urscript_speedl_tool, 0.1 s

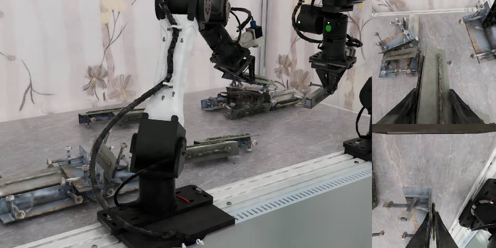R 378 282 1185, 5 99 14, 76 5 -65, 9. L 154 255 1215, 52 76 38, 54 5 -84, 56. Camera 401, 0 30 95, 100 0 0

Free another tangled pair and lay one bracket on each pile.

speedl(in_tool([0.007, -0.048, -0.031, 0.00, -0.06, -0.04]), a=5) # right
rq_move(255) # right
speedl(in_tool([-0.075, -0.072, -0.109, 0.13, 0.02, -0.22]), a=5) # left
rq_move(214) # left
